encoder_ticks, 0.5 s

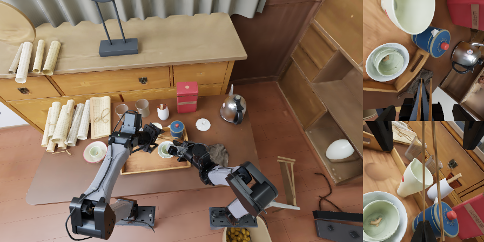R joints 38 89 24 52 -7 -44, 310 37 133, 69 68 -23, 64 -43 64, 2. L joints -9 72 61 -46 28 -69, 300 110 198, 41 -52 -74, 63 -42 65, 68. Camera -101 1 968, 54 1 -84, 1 -100 0
2475,3061,2326,2635,1972,1550,2,1949,2867,2747,1530,2365,1263,68

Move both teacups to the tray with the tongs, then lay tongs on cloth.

2475,3056,2328,2633,1973,1549,0,1907,2861,2710,1618,2275,1207,68
